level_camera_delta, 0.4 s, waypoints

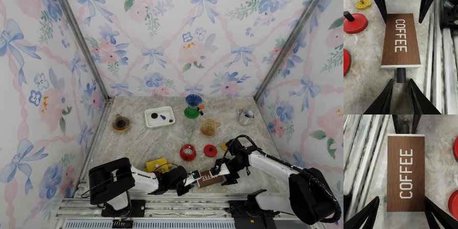R 260 847 267, -42 90 -13, -28 1 96, 86. L 105 863 234, 69 70 19, 26 0 -97, 33. Camera 879, 1 78 63, 100 -1 0

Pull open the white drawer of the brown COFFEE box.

R496508508502503500501 L514495505501499496501
